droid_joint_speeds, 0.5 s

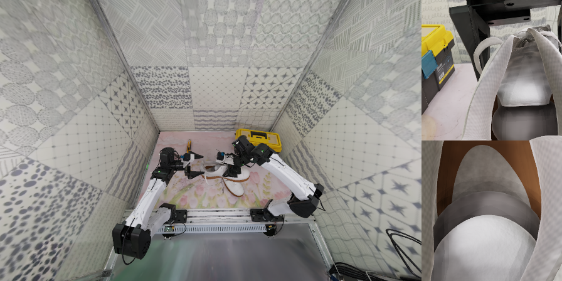R joints 44 85 95 -73 -26 -34, 190 -23 296, -1 61 -79, 99 -8 -8, 74. L joints -10 56 46 -12 74 28, 206 107 317, 8 -99 -9, -99 -7 -10, 90. Camera -101 65 913, 63 -2 -78, -1 -100 1

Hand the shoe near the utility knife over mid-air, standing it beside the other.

[-0.30, -0.37, -0.43, 0.12, 0.10, 0.14, 0.61, 0.35, -0.12, 0.27, -0.71, -0.24, 0.26, 0.00]
